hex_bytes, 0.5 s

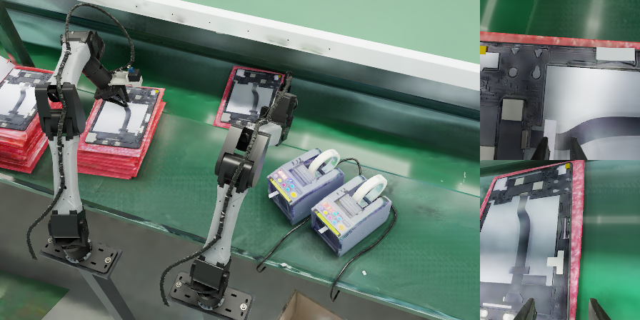R 85 1157 1006, -4 61 79, 95 26 -15, 43. L -368 1087 1008, 47 88 -6, -7 -3 -100, 19. Camera 1203, -1 81 59, 100 1 0

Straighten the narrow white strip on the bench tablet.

80080080080080080087D8087FA7FB800800800CDA
